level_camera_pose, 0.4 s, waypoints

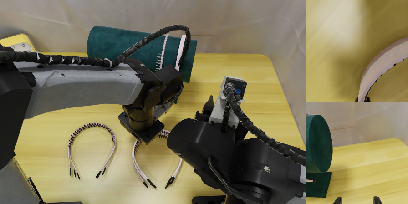R 154 409 266, 22 26 94, 97 0 -22, 31. L -20 558 250, -1 100 2, 73 2 -69, 4. Camera 592, 2 84 54, 100 -2 0
R538602316522526594597500478031 L495639313499600502573502431004

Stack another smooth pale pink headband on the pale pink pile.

R538602316522526594597500477032 L495636313499600502572502431026
